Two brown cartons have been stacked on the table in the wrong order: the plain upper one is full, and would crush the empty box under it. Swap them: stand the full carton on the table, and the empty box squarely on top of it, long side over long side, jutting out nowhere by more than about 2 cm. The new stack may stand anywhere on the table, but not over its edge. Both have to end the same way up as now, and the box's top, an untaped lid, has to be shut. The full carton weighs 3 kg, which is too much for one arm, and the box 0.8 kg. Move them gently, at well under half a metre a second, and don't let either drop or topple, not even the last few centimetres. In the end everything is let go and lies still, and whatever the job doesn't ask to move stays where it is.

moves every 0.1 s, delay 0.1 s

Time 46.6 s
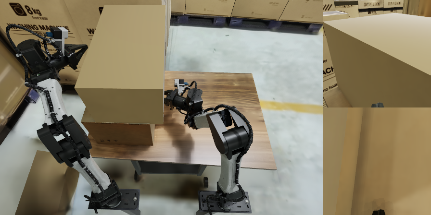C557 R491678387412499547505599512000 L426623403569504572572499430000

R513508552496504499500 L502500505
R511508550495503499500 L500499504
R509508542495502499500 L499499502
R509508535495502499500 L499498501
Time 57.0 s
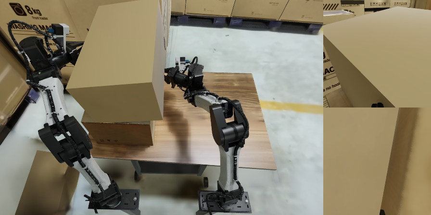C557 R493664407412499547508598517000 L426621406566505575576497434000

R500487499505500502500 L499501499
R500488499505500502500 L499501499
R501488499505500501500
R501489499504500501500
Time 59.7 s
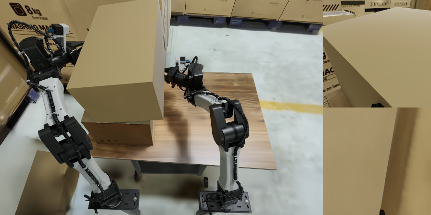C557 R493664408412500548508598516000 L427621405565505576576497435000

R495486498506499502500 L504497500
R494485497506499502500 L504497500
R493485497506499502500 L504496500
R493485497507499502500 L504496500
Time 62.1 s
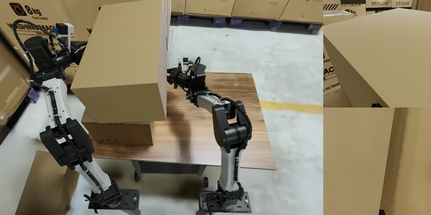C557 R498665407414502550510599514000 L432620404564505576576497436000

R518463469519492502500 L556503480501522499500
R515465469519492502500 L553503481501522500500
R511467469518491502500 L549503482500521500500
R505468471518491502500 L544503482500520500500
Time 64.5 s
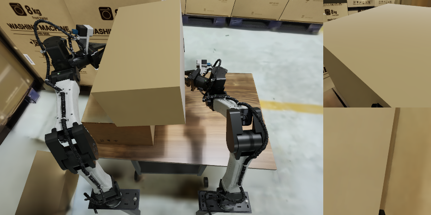C557 R517663402416502554511598515000 L449621401573506568568497427000

R490479464516485500500 L551487468508527501500
R490481462516484500500 L553486466509528501500
R490481461516483500500 L554484464510528502500
R489480460516482500500 L555482463510528502500
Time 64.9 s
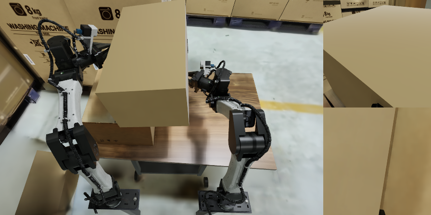C557 R521664400416502555512598514000 L454620400577505564564498423000

R488479459516482499500 L555481462511528502500
R487479457516481499500 L555479461511527502500
R485478456516481499500 L555478460512527502500
R483478455516480499500 L554474459513527502500
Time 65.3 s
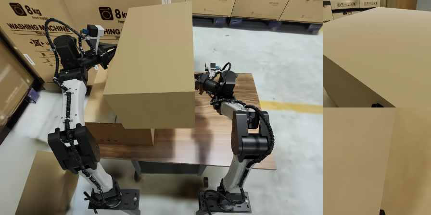C557 R527664398417502556512598514000 L461620398581505559559498419000

R480477455516479499500 L553470458513527502500
R475476457516478499500 L548470459513526502500
R472476458516478498500 L546467458513526502500
R470476457516477498500 L545464458514525502500
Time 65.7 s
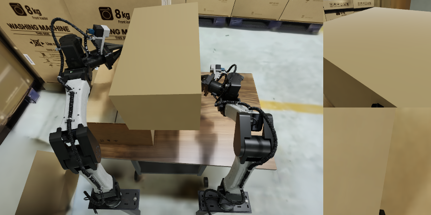C557 R532664397418501557512598514000 L465620397583505555555498417000

R470477457515477498500 L546462457514525502500
R469478457515477498500 L545462457514525502500
R468479457515477498500 L545461457514525502500
R467480457514477498500 L545460457515525502500
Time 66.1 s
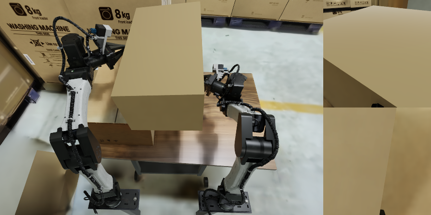C557 R534663396418501557512598515000 L468620396585505553553497415000

R467481457513476498500 L544461457515525502500
R467483457512476498500 L544463459516525501500
R466485457511476498500 L544465460515525501500
R464486458511476498500 L541465461516525501500
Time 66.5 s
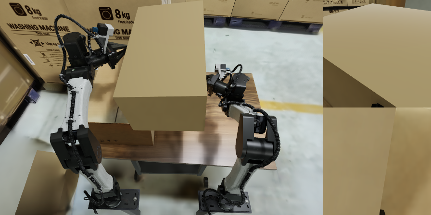C557 R536663395418500558512598516000 L470619395586506551552495415000

R462486458511476498500 L540465462516524501500
R460486459511476498500 L538465462516524501500
R460486459511476498500 L538465462516523501500
R460486460511476498500 L538465462516523501500
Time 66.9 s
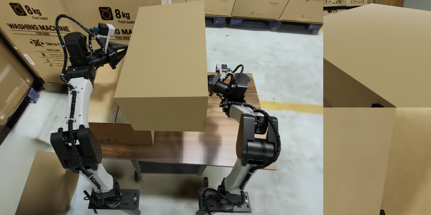C557 R537662395418500558512598516000 L470619395586506551551495414000

R460486460511476498500 L538465463516523501500
R460486460511476498500 L538465463516523501500
R460486460511476498500 L538465463516523501500
R460487460510476498500 L537465463517523502500
R461488461509476498500 L536464463518523502500
R465490460508476499500 L539463463518522502500
R469492460507476499500 L542462464518522502500
R474493459506476499500 L547465465517523502500
R478494459505477499500 L550467467517524501500
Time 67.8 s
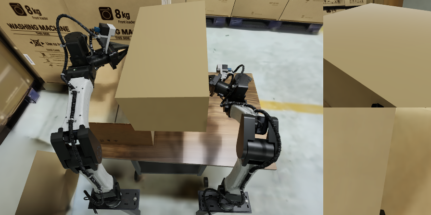C557 R538662394418500558512598516000 L472619395587506550550495413000

R481494458506477499500 L553472470516525501500
R483494458506478498500 L554477475514525501500
R485495459508480498500 L558478476514526501500
R487495459509481497500 L559480477513526500500
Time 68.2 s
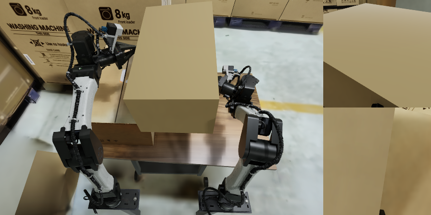C557 R545662393419500558512598516000 L479618393590506544544495410000

R489498462509484496500 L562484478512525500500
R490499464510485495500 L563487480511525500500
R491503467509486495500 L565489482511524500500
R492506469509486495500 L566492484510523500500
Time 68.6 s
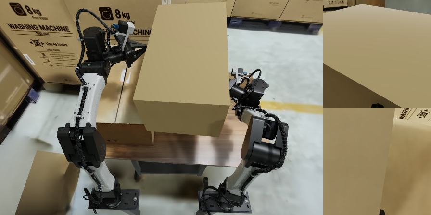C557 R554663390422500563514597518000 L489617393593506536536497407000

R492512472508486495500 L566498484509522500500
R491518475507486496500 L565500483508522500500
R487522476505484497500 L561501483510521500500
R484526477503483497500 L560500483512520499500
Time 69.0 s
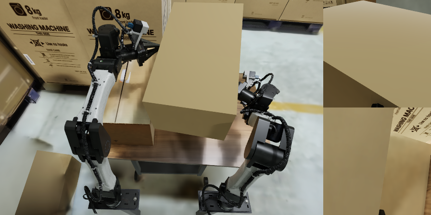C557 R566664388428499570520595522000 L501619393596507529529498404000

R478530479500481498500 L556504482512520499500
R472535480498480499500 L553506481511520498500
R466537481497479500500 L550504480512520498500
R462538481495478501500 L548503478512520497500
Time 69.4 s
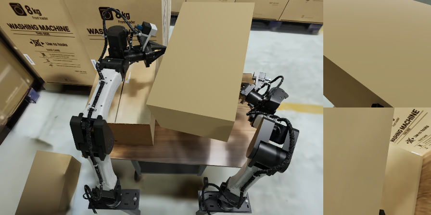C557 R574664387433498574526593526000 L506623395596508527527497404000

R460537481495477501500 L547502475513521497500
R460536481495477501500 L546502474513521497500
R460536481495477501500 L546502472512522497500
R459535481494477502500 L545500472512522497500
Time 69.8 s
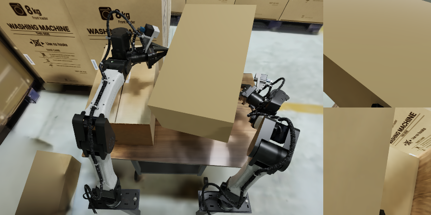C557 R576666387434498575527593526000 L508626396596509526527497404000

R459536481494477502500 L546500472512521497500
R459537481494477502500 L547500473513521497500
R458538481493477502500 L547499473513520497500
R456537481493476503500 L546496472513521497500
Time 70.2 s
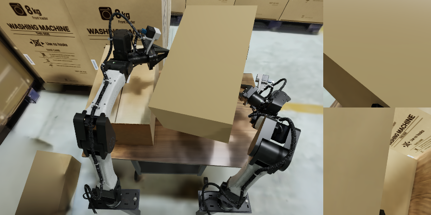C557 R578666387435498576528592527000 L509628397596509526527497404000

R454536481492476503500 L545494471513521497500
R453535482492475503500 L544491470514521496500
R452535481492475504500 L543490469514521496500
R452535481491475504500 L544489469514521496500
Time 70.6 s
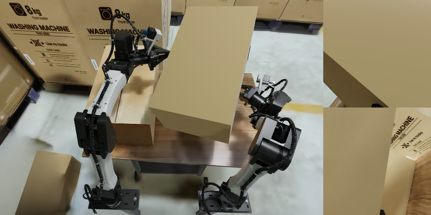C557 R579667387436498576529592528000 L509630397596510527528496404000

R452535481491475504500 L544488468514522496500
R451535481491475504500 L544487468514522496500
R451535481491475504500 L544487468514522496500
R454538482490476504500 L543487468513522496500
R456541482489477505500 L543486469513521497500
R459545483489478506500 L542486469514522497500
R462549484488480506500 L542486469515523496500
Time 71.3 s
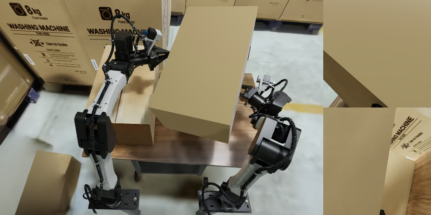C557 R579667387436497577530591528000 L509630398596511528528496404000

R465552485488481506500 L543487470515523496500
R467554485487483507500 L543486470516523495500
R468554486488483507500 L544487469517523495500
R468555486488484506500 L545488468518524495500
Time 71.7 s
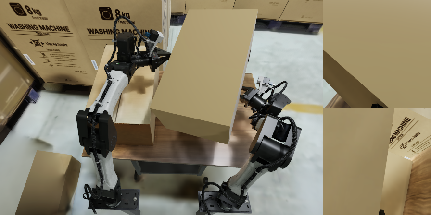C557 R580670387437498577529592526000 L511634398596512526527495404000

R468556486489484506500 L546490467518525495500
R468557486489484507500 L547492466517527495500
R468558486489484507500 L548495467517526494500
R468558486488484507500 L548496467516526494500
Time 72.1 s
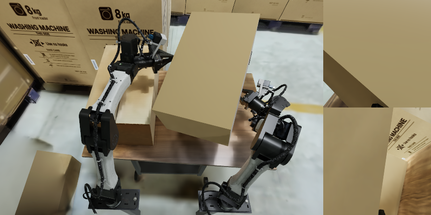C557 R583675387438498578530592526000 L514637399596513524525495403000

R467557485488485507500 L548496466516526494500
R467556484489485507500 L549495465516526494500
R466557484489485507500 L550495464516526494500
R466557485490486507500 L550496463516527494500
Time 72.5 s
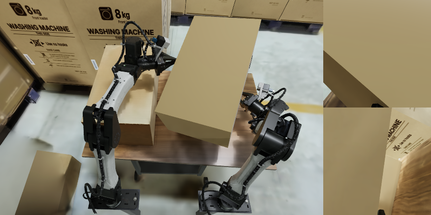C557 R585681387439499579531592525000 L516642399597514522523495403000

R466556485490486507500 L550499463516527494500
R465555485490485507500 L550501464515526493500
R465552485490484507500 L549501464514526493500
R464550485490483507500 L549502464513526493500
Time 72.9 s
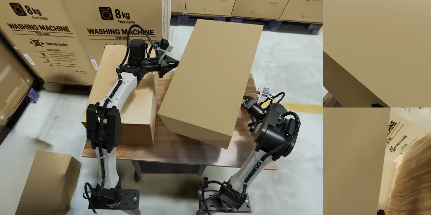C557 R587688387441499581532592524000 L520646399597515519520496402000

R464547486490484507500 L549500463512526494500
R463545487491484506500 L549498462512526494500
R462539487491484506500 L546493462512526494500
R461538487492484506500 L547490463512525495500
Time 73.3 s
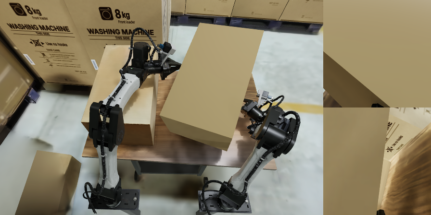C557 R589693387442500581532592523000 L522650400597516518519496402000

R461538488492484507500 L547487464511524495500
R460537488492483507500 L547484463511524495500
R460537488491483507500 L547486463510523495500
R460534488491483507500 L547488465510522495500
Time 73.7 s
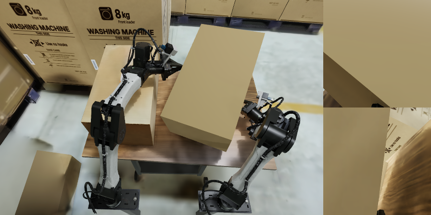C557 R590696387443500582533592523000 L523652400597518516517497402000

R460531488492483507500 L545488466510522495500
R460533488491482508500 L545490466509522495500
R460534488490482509500 L545492467509522495500
R459533488490482509500 L544492466509521495500
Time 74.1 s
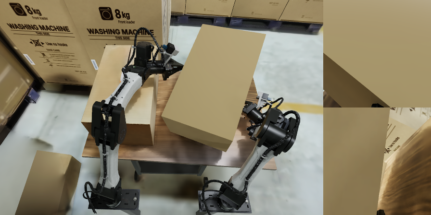C557 R590697388443500582533592522000 L524652400597519516516498401000

R459531487490482508500 L543491466508521494500
R459529487491482508500 L543489466508521494500
R458528487491482508500 L543488466508522494500
R458528487491482508500 L543488466508522494500
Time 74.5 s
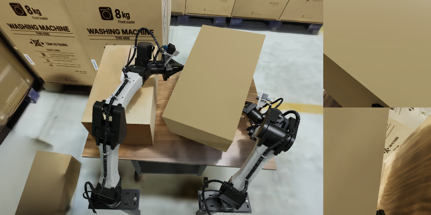C557 R590698388443501582533592522000 L524652400597520516517498401000

R458528486491482508500 L543488465508522493500
R458528486491482508500 L543488465508522493500
R458529486491482508500 L543488465508522493500
R460530487490483509500 L543492465508521493500
R462532488489485510500 L544495465508521494500
R464534489489485511500 L545495464508522494500
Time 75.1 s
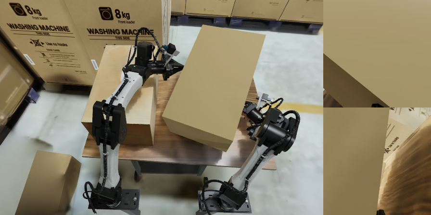C557 R590698388443501582533592522000 L524652400597520516517498401000

R465536489488485512500 L546494464508522495500
R464537487487483511500 L546497464508523496500
R462535483485481510500 L546499465507523496500
R460532480486478509500 L547500465507522496500
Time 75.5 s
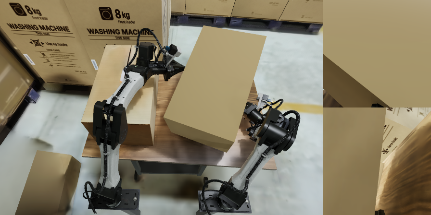C557 R592700388444501583533592521000 L526654400596522515516500401000

R457529478486476509500 L548501464507521497500
R455527475487474510500 L547499464507522497500
R453524473488473511500 L546498465507522497500
R453520473489472513500 L545500467507522497500
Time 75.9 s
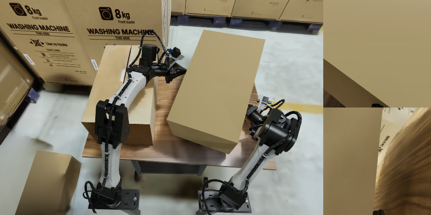C557 R594705388445507583535592515000 L528658399595527514515499401000

R452518471489472515500 L543502468507520497500
R452516472489473516500 L541506468505519497500
R452517471488474517500 L539510469504519497500
R450517471488475520500 L537512470503518497500
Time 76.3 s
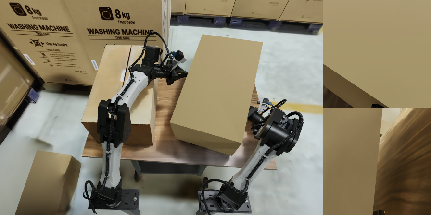C557 R596709387445513583538592511000 L529663398593533514515500401000

R450515471488476522500 L536514471502518496500
R449512470488476524500 L535511473503518496500
R447513469487475525500 L535508474503518495500
R446512469487475526500 L535504476504518494500
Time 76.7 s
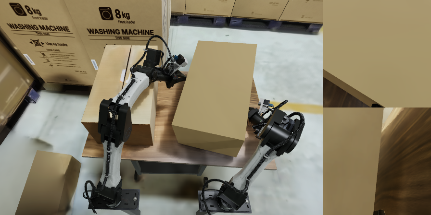C557 R599712387448517584539592506000 L528670399590541515517498402000

R445511469488476526500 L534499477504518492500
R443508469489475527500 L535495476505519490500
R440507468490475528500 L535489476506520488500
R438506468490474529500 L535488476505520487500
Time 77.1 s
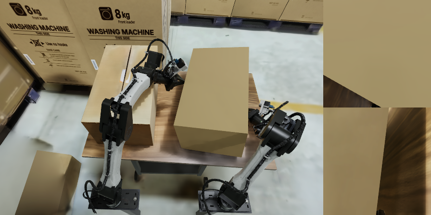C557 R600715387450520584539592501000 L526676399587547516520496402000

R438506468489474529500 L534490476504519488500
R437506468488474530500 L532493476504520487500
R437505468488473532500 L531495476503520487500
R436504468488473532500 L530497476503520486500
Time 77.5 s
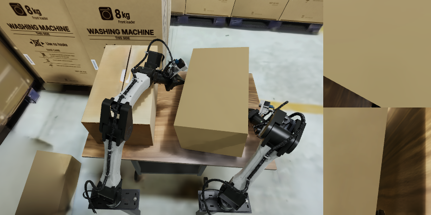C557 R600715387450520584539592501000 L526676399587547516519498402000

R437504468489473532500 L530497476502519486500
R437504468489473532500 L530496476502519486500
R437504468489473532500 L530496476502518488500
R437504468489473531500 L530496476501518488500
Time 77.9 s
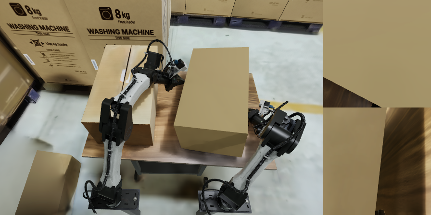C557 R600715387450521584538592500000 L526676399588545515518499402000

R437504468489473531500 L530496476501518489500
R437503468489473531500 L530497476501518489500
R437503468490473531500 L530496476501518489500
R437502468491473530500 L530496476501518489500
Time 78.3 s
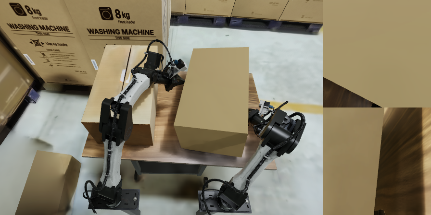C557 R600715387449521584537593499000 L526676399588545515517499402000

R437502468491474530500 L530496476501518489500
R438502468491474530500 L528498478500516490500
R439501467490474530500 L526501481499515491500
R440501466490473530500 L524502484499513492500
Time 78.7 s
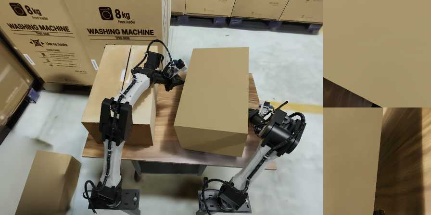C557 R600715387449521584536593499000 L526676399588545515517499401000

R440501465489473531500 L522503488499512493500
R441501464488473533500 L521502491500511494500
R441501463488473535500 L520501494500511494500
R441506462486474538500 L519503496500510495500
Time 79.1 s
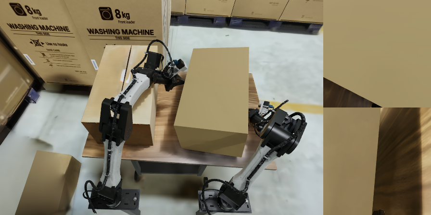C557 R600716386448525581538593496000 L527676399588546515517499401000

R441510461485475540500 L518505498501509495500
R441512460485477542500 L517506499502508496500
R441513459485479543500 L516507500502507496500
R441513459486481544500 L516507500502507496500
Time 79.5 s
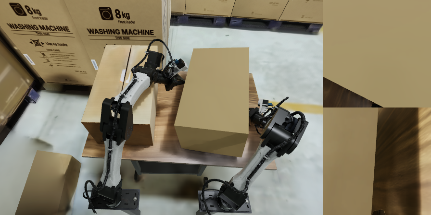C557 R600717386444530577541591494000 L527676399587546514517498401000

R441513460485483546500 L516507500502507496500
R441513460485484547500 L516507500502507496500
R441514460485484547500 L516507500502507496500
R441513460485484547500 L516507500502507496500
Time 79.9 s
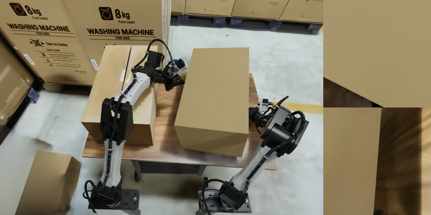C557 R600716386443531576542590495000 L527676399587546514517498401000

R441513460485484547500 L516507500502507496500
R441514460485484547500 L516507500502507496500
R441514460485484547500 L516507500502507496500
R441513460485484547500 L516507500502507496500
R441513460485484547500 L516507500502507496500
R441513460485484547500 L516507500502507496500
R441513460485484547500 L516507500502507496500
R441513460485484547500 L516507500502507496500
R500500500500500500500 L500500500500500500500
hold
R495500497500498503500
R473507484497491516500 L497503503
R464553469482492526500 L488508510499497501500
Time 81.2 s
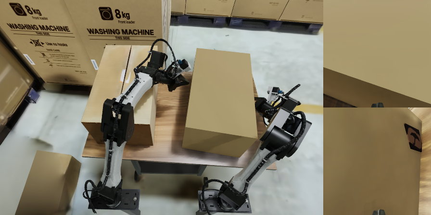C557 R609697395455527585564576510000 L531674396589545511512499401000

R463597460469493534500 L485511513499496502500
R463610459465494536500 L486511513499496502500
R464610459465495536500 L490511510499497502500
R468605462465496534500 L496510506
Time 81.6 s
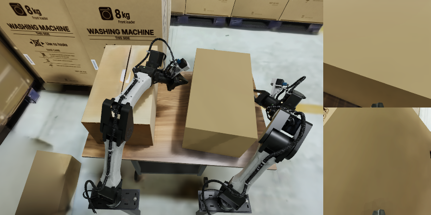C557 R607692395452522585566573518000 L529673397589545512514499401000

R473588467469497529500 L500510503
R479568474474499524500 L501510502
R481554478478499520500 L501510502
R482543482481499517500 L501510502
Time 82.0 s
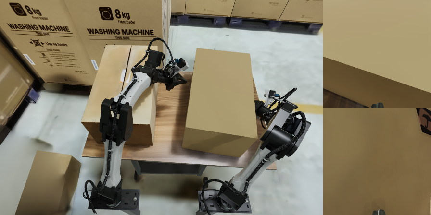C557 R604706390447526581554583509000 L528674398588545513515499401000

R483534486484498514500 L501508502
R484524488486498512500 L500505501
R484517490488498510500
R485514491490498509500
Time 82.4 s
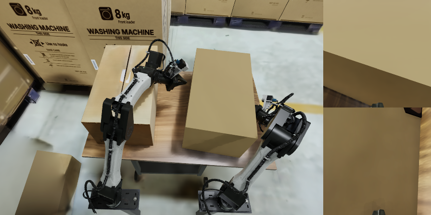C557 R604712389446527580550587503000 L528676399588546513516499401000

R485513492490498508500
R485513492491498508500
R486513492491498508500
R486512493491498507500
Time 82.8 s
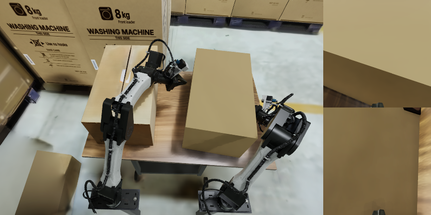C557 R603712388446528579549587502000 L528676399588546513516499401000

R486512493492498507500
R487512493492498507500
R487511493492498507500
R487511494492498507500
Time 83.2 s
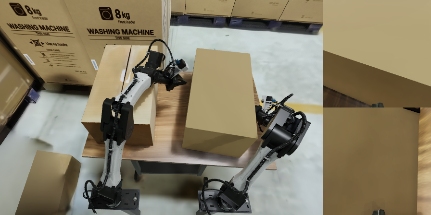C557 R603713388446528579548588502000 L528676399588547513516499401000

R487511494493498506500
R487511494493498506500
R488511494493498506500
R488511494493498506500
R488511494493498506500
R496503495493498506500 L500491501
R505496495493498506500 L499483503
R517477497494498505500 L495469505500499499500
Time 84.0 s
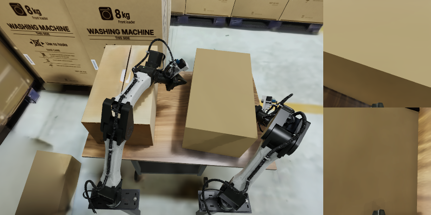C557 R603713388445529579547588500000 L528674399588546513516499401000

R528458498497498503500 L490464505499499498500
R532438499502499500500 L480467505497496497500
R533426499505500497500 L472471506495495495500
R527431494504501497500 L469480504494494493500
